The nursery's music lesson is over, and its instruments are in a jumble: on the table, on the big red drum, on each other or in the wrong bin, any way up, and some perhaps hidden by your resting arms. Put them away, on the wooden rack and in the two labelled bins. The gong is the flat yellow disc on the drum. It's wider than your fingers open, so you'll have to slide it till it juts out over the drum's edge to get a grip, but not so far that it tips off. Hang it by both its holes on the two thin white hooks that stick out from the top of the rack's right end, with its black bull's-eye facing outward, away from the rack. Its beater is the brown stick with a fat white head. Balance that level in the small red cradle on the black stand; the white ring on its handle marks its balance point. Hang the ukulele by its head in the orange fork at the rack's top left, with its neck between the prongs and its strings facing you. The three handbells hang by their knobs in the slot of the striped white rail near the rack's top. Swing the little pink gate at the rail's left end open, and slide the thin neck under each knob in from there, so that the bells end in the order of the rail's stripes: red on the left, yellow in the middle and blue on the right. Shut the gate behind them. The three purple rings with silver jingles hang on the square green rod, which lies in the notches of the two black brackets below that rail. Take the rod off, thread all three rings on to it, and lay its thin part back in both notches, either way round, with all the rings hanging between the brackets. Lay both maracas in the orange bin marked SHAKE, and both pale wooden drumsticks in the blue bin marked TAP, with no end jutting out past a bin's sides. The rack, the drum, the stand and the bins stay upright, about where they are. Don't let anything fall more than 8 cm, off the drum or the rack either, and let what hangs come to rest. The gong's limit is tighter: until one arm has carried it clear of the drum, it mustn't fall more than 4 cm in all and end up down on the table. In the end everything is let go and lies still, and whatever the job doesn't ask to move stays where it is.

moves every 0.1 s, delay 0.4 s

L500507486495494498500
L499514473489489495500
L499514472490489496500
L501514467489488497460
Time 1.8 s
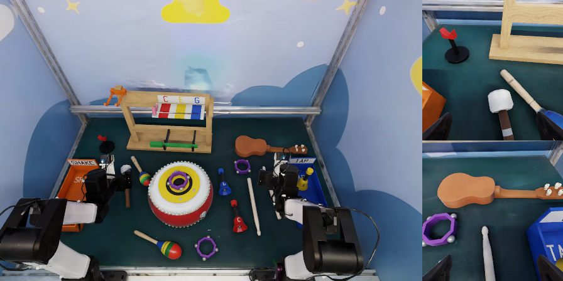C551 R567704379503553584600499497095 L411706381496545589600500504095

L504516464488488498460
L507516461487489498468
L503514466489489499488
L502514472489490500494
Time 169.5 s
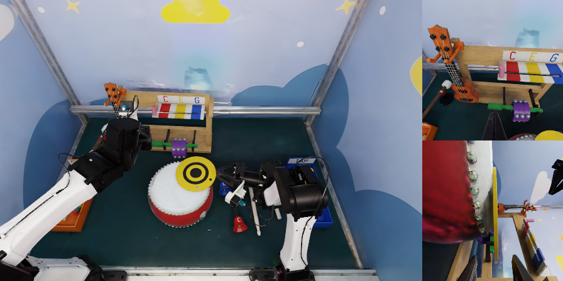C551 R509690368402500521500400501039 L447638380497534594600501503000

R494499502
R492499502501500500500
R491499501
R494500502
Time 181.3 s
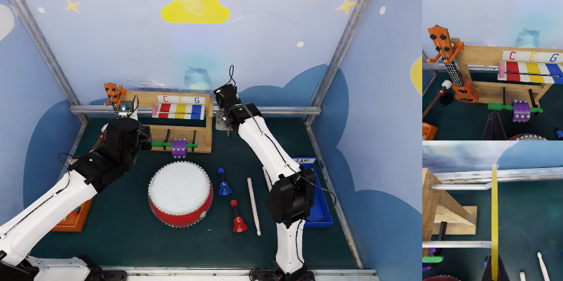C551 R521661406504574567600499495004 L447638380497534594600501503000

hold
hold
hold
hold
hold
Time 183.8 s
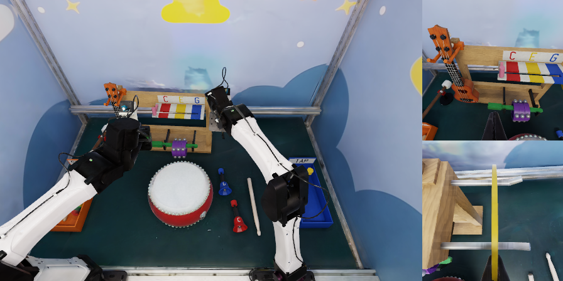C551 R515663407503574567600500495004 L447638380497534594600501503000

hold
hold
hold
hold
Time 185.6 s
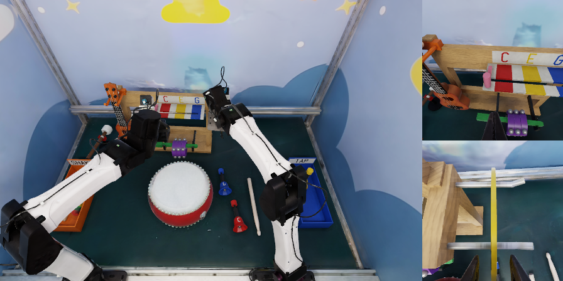C551 R514662407504574567600499494034 L456646395494537593600503505000

R501490484 L493499514502496499500
R502486483 L493499512502497499500
R503482482 L494499512502497499500
R504479483 L494500511
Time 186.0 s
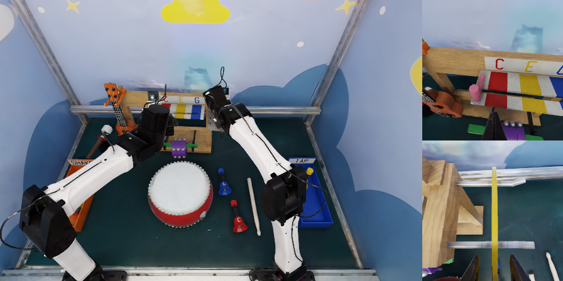C551 R514662406504574567600499495034 L459648402492536593600502508000

R504477485 L496499508
R504476487 L496498506
R504475488503501502500 L497497505
R504474488503501502500 L497497504
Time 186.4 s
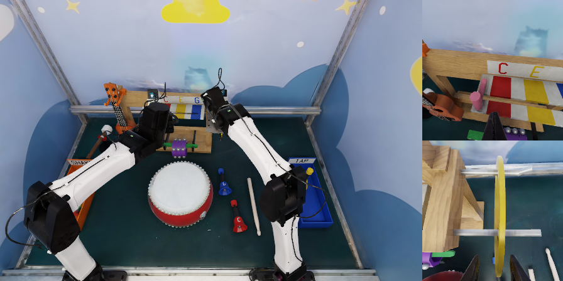C551 R513663404504576565600498496034 L458649405490535593599502510000

R504476488503501501500 L497498504
R504479490502501501500 L497498504
R504481492502502501500 L497498504
R505482493502502501500 L498499503
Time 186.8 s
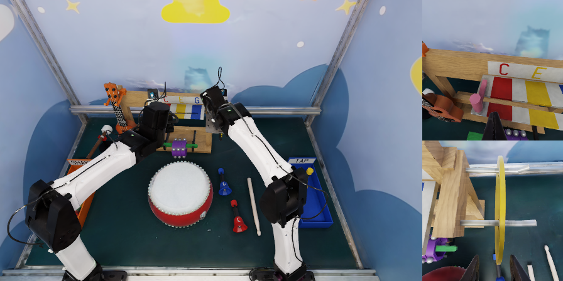C551 R513661402504576565600498496034 L458649406490535593599501510000

R505484494502502501500
R505487494
R505487494
R504487494
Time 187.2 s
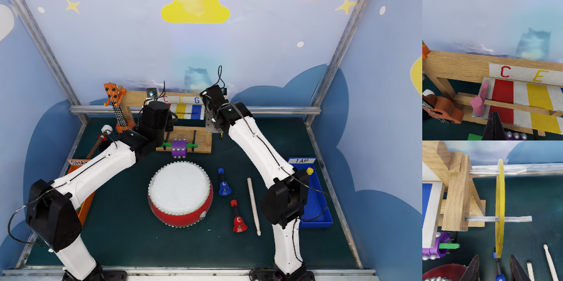C551 R512658401503576565600499496034 L457649407489534593599501511000

R503488496
R502491497
R501497499
R500502500
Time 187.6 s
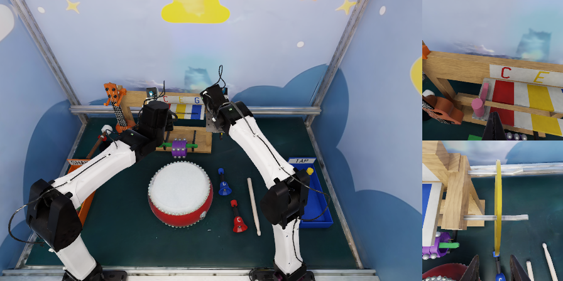C551 R513658400504576565600499495034 L457648407489534593599501511000

R499504501
R499504501
R499504501
R499504501
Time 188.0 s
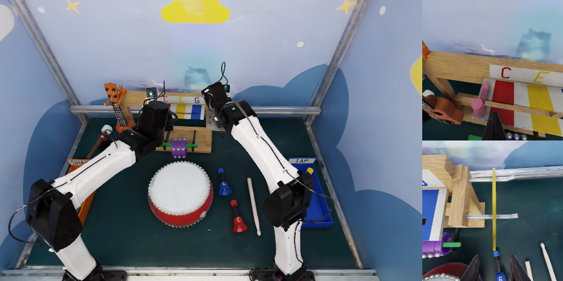C551 R514654399504574567600500494034 L457648407489534593599501511000

R499504501
R499504501
R499504501
R499504501
R499503501 L500501503
R499503501 L500502507
R499503501 L499504510
R499503501 L497505510
R499503501 L498503507
R500503501 L500500504
R500503501 L498497501
R500503501 L494497501501503500500
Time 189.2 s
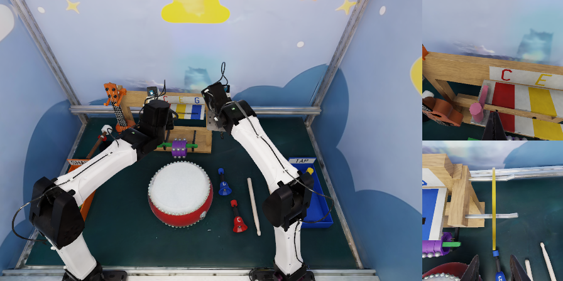C551 R514654399504574567600500494034 L457649409488534593599501512000

R500503501 L488498500500503500500
R500503501 L485499499500503500500
R500502501 L484500497499503500500
L483499497500503500500
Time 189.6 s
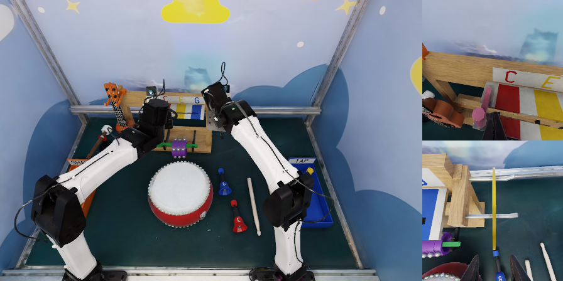C551 R514654399504574567600500494034 L456650410487534593599501513000

L483496498500503500500
L483496500501503500500
L485496501500503500500
L488496501
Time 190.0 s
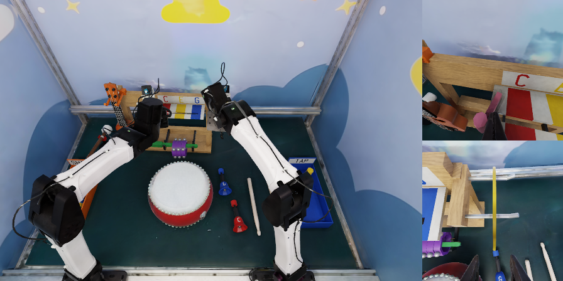C551 R514654399504575567600500494034 L451651412487535593599501513000

L490496501
L493495499
L493495500
L494495502
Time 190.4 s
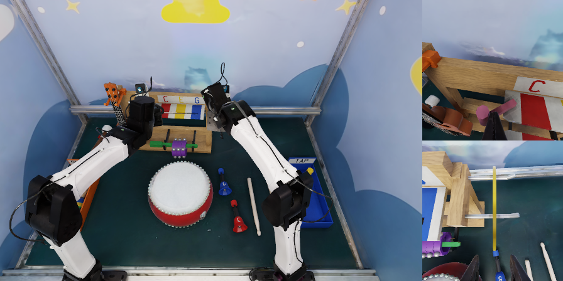C551 R514654399504575566600500494034 L446651415488535593599500512000

L493495504501501501500
L494495505
L497495504
L501497503
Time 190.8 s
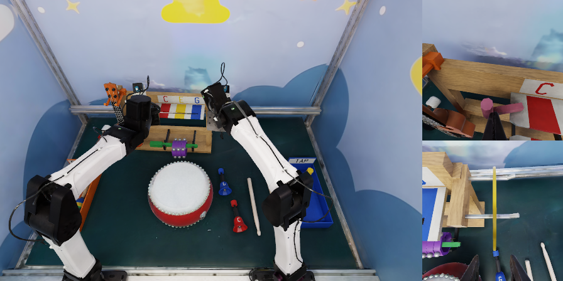C551 R514654399504575567600500494034 L444651415489535593599501512000

L503499502
L503499501
L503499501
L503499501
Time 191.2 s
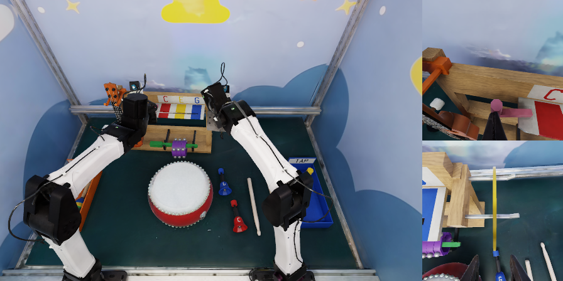C551 R514654399504575567600500494034 L441650416487535593599501513000

L503499501
L502499501
hold
hold
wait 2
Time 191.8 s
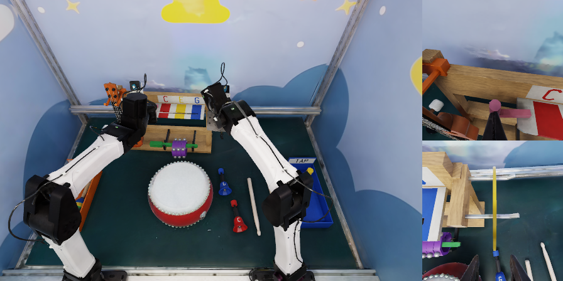C551 R514654399504575567600500494034 L442650417489535593599501512000

R501508490496500504500 L502500495
R502514480491499508500 L503500489
R505522471488500512511 L504498482
R508516467488501516511 L503495474499499500500
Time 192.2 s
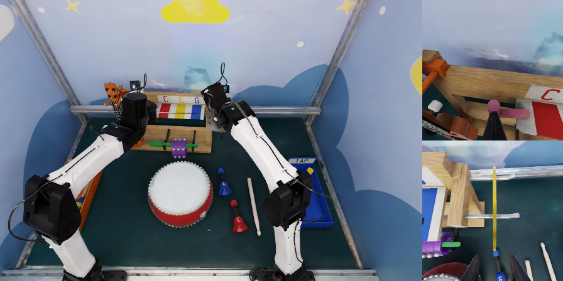C551 R514654399504575567600500494034 L442650417489535593599501511000

R509504471492502516506 L502492472
R508504478494503517500 L503489473
R506512481494503516500 L502493474
R506519482493502515500 L500500476498499501500
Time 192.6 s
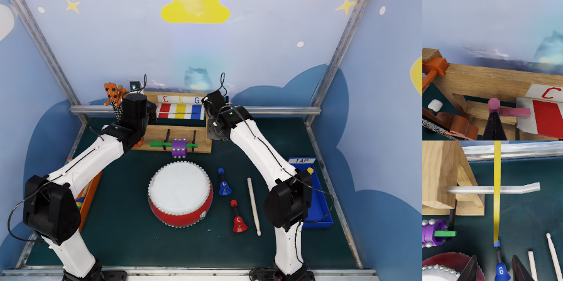C551 R513665395502581558600501496039 L442650417489535593599501511000

R504522484494500512500 L499505480497499501500
R500522487495497510500 L499506484497499501500
R498521487496495509500 L499504487
R497522488497493508500 L499505488
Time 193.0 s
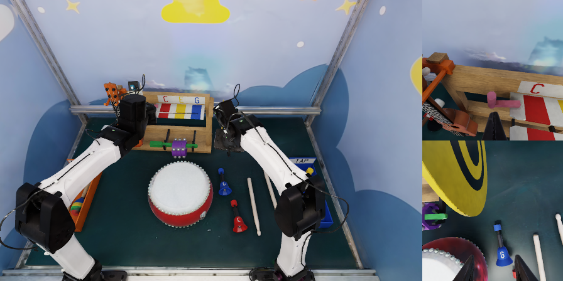C551 R518672387493588547599512492045 L443645412490532594599501510000

R496523489498490507500 L499505488
R495521491500489506500 L499504488
R494508496502491506500 L499503490
R494505498503492505500 L499501494
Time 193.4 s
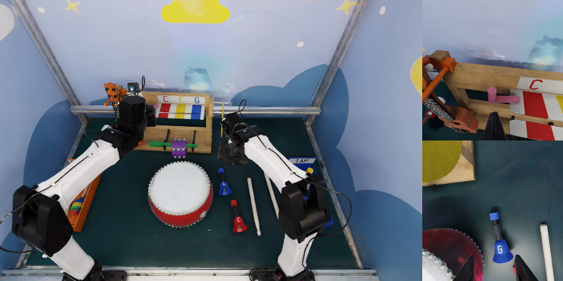C551 R520688381487593535598518490045 L443645410490533594600501510000

R494504499503492505500 L499502497
R496509497502492504500 L500503499
R497509496502493503500 L501502500
R497506498502493503500
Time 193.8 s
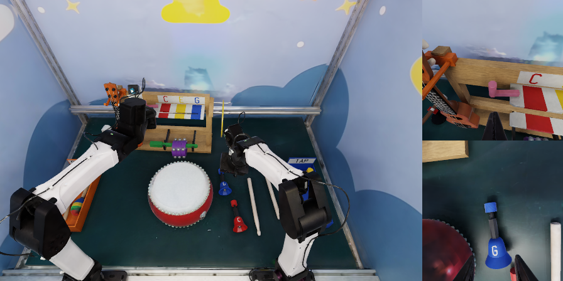C551 R520699377481594529598521496045 L443646407490534593599502510000

R497502499502494503500
R498501500501495502500
R499502499501496502500
R500504497500497501500
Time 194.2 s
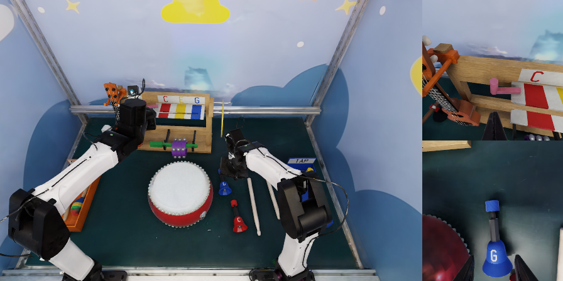C551 R520704376477593528597523502045 L443647406489535593599502511000

R500507496499497501500
R500506496
R500503498
R500502498
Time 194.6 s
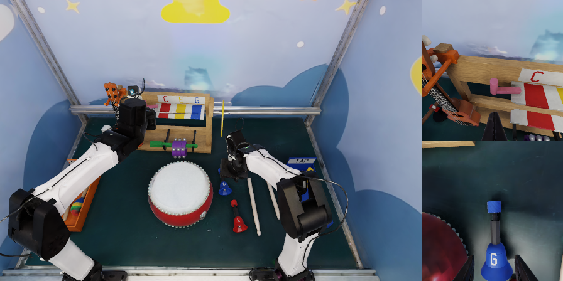C551 R519705376475593528597524505045 L443647406489535593599502511000

hold
hold
R500500498
R500500497
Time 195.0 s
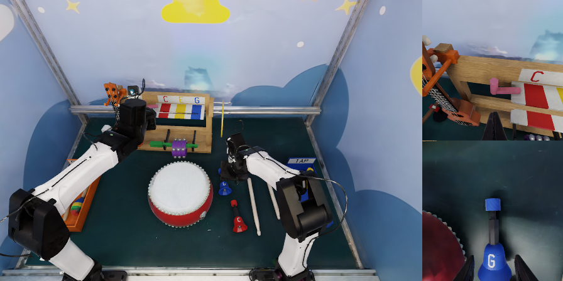C551 R520708375475593528597524507045 L443647406489535593599502511000

R500500497
R500500497
R500501498
R501501498
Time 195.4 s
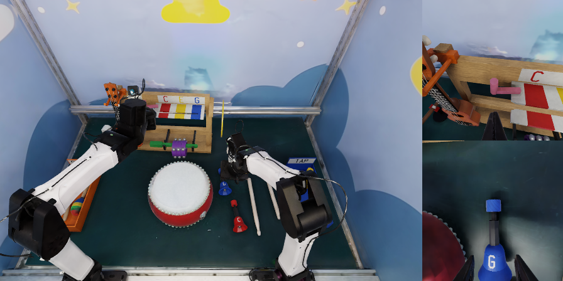C551 R519707375474592528597525507045 L443647406489535593599502511000

R501501498
R501501498
hold
hold
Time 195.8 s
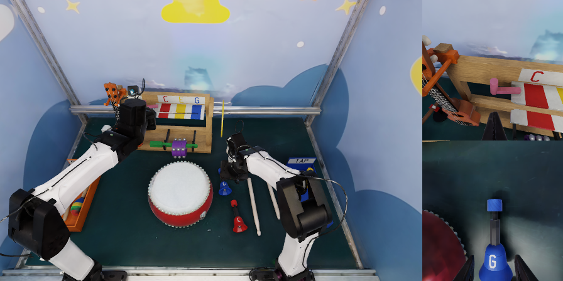C551 R519707375473592528596526508045 L443647406489535593599502511000

hold
hold
hold
hold
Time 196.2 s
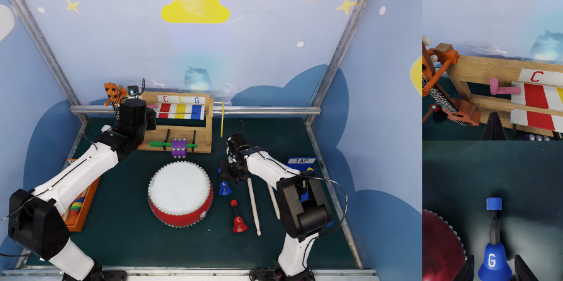C551 R519708375473593527596525508045 L443647406489535593599502511000

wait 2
R496506505
R492513509502499501500
R490520511
R490519513502499501500
R491514512
R490509511503499501500
R490505510504499502500
R490504510504499502500
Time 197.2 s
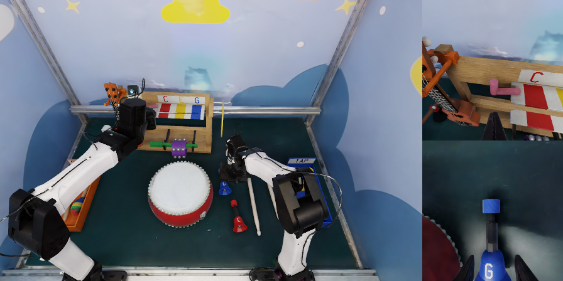C551 R519713375474593525597525507045 L443646406489535593599502511000

R492503508503500501500
R493505506
R493506505
R493506505
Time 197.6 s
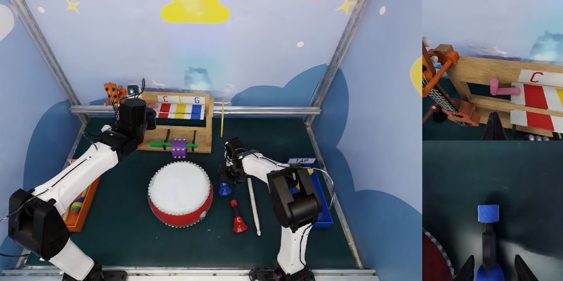C551 R518717377474593525597525507045 L443646406489535593599502511000

R494506505
R495504504
R495502504
R495500503
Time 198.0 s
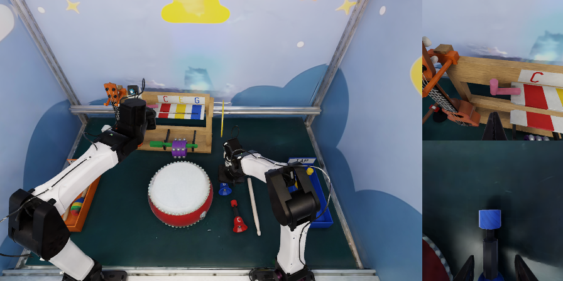C551 R517719377474593525597525508045 L443646406489535593599502511000

R496500503
R496500503
R496500503
R497500503
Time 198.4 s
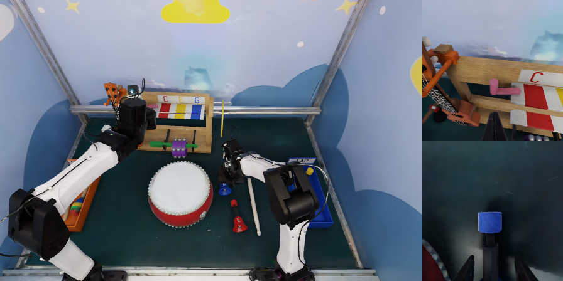C551 R517720378474593525596525508045 L443646407489535593599502511000

R498500503
hold
hold
hold
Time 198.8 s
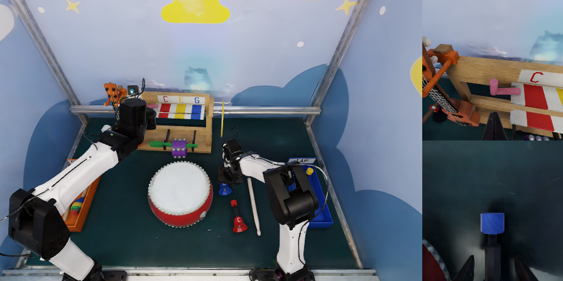C551 R516720378473593526596525509045 L443646407489535593599502511000

hold
hold
R500499501500500500460 L503503487496502497500
R500499501500500500460 L507506475491503494500
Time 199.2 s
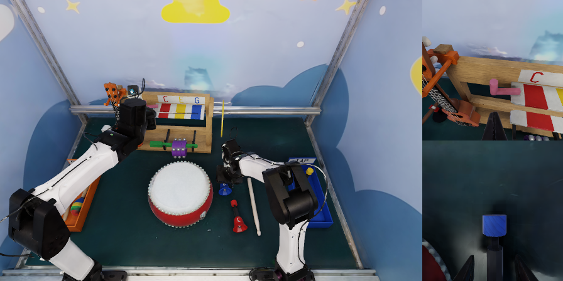C551 R516721378473593526596526508045 L443646407489535593599502511000

R500499501500500500477 L509504461489505492540
R500499500499499500486 L508497450488506490540
R500499500499499500486 L505493448489505490537
R500499500499499500486 L504497447488505490514
L506503448487505490507
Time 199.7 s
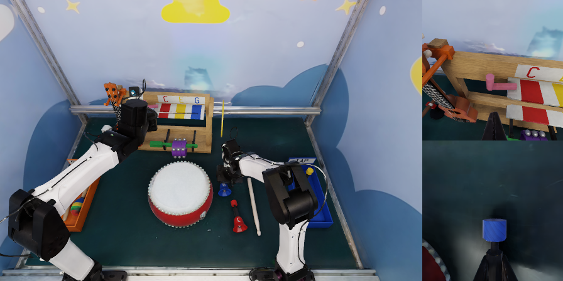C551 R516721378473593527596526508015 L445648404492539592600500509007

L506506450486505491500
R501492498 L506505449487505490500
R501485495498500500490 L505503448487505489500
R501481494 L504501450488505489500
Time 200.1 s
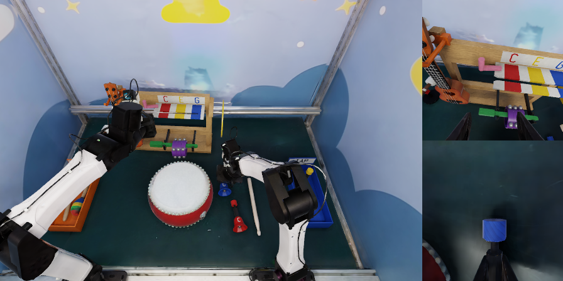C551 R516721379473593526596526508015 L449643391503545589599489502051

R500471498501501504490 L504500454488504489500
R499461502504502508490 L504500459488503489500
R497449504508503516490 L502502475490500491500
R496441505511504523490 L497503488492498494500
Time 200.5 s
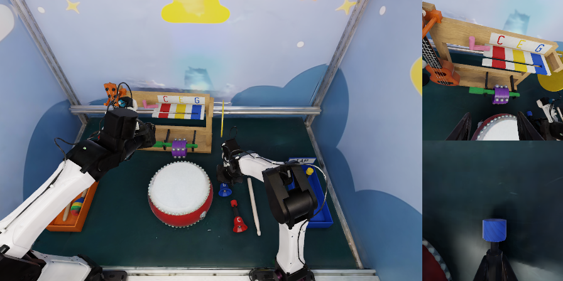C551 R516720378474594524597525508015 L452641377514552584598478497052

R494438503514502524490 L495505494494497497500
R490441499515498523490 L495506496496498499500
R487453498513496518490 L495507496496498500500
R483453499515494517490 L494507496497498501500
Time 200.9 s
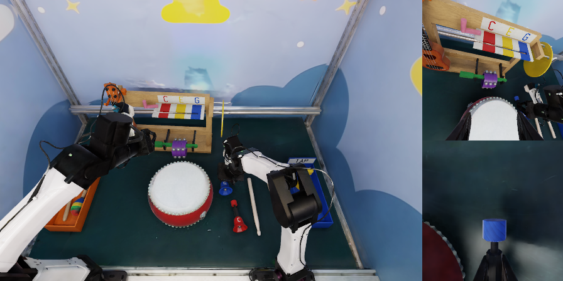C551 R516713377469592525595530507015 L455639368523556579594467496052

R480452498517492516490 L494507496497499501500
R482456498516492514490 L494506496497499501500
R479451500519491514490 L495506497
R475448500521489514490 L496504497
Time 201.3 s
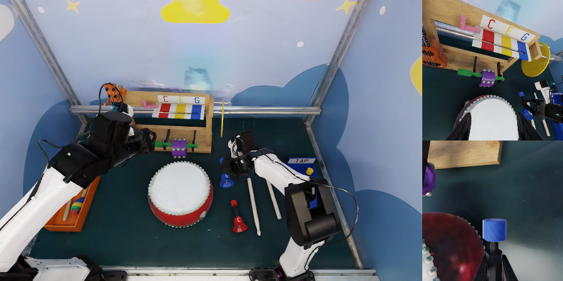C551 R516698378454581536589545511015 L455638368524557579593464497052

R477455499519490512490 L496503499
R471453498521488512490 L497501499
R468452498523487512490 L498501500
R472458497520488510490 L499500499
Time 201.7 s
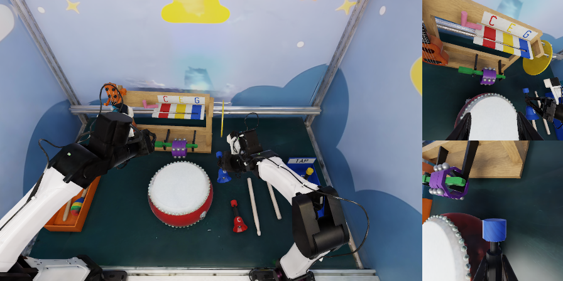C551 R512689378444571543583552521015 L455640367524559577594465498052

R469457497522487510490
R465455497524486511490
R471460497522488510490
R467460496524488510490
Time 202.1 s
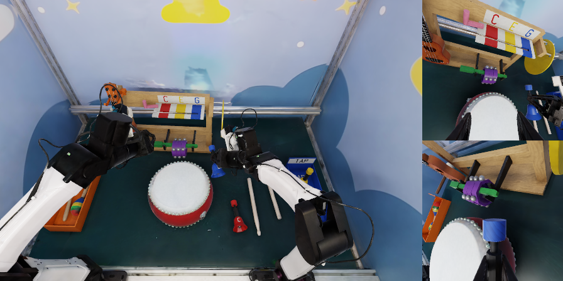C551 R506681378436561546577554534015 L455640367523559577594465499052

R464462495525487510490
R470468495521489509490
R467469495522489510490
R465472496524489510490
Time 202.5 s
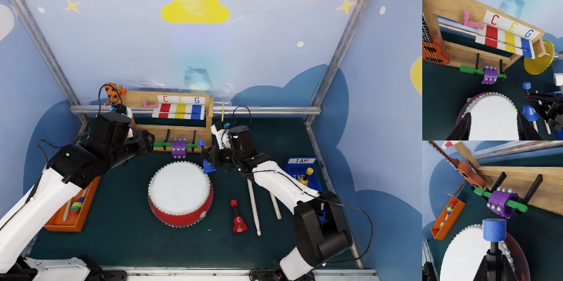C551 R496673378426549547568552552015 L454640367523559577594465499052

R458471493527488511490
R455470491528487512490
R458468491528488512490
R464468492527490512490
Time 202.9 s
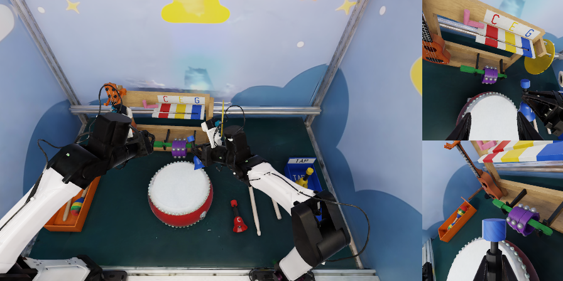C551 R486666377419536547559546566015 L454640367523559577594465499052

R472468492524492512490
R476468493522494511490
R480468493519495511490
R482471494517495510490
